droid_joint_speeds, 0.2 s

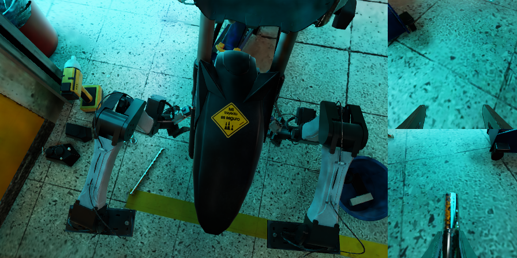R joints -5 155 66 17 -49 -66, 389 -223 84, 27 73 -63, 93 -37 -2, 21. L joints -17 157 69 31 35 40, 404 87 81, 27 -68 -68, -93 -38 2, 70. Camera 57 -8 1165, 28 5 -96, 7 -100 -3

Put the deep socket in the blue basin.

[-0.25, -0.20, -0.59, 0.66, 0.18, 0.35, 1.00, 0.00, 0.00, 0.00, 0.00, 0.00, 0.00, 0.24]
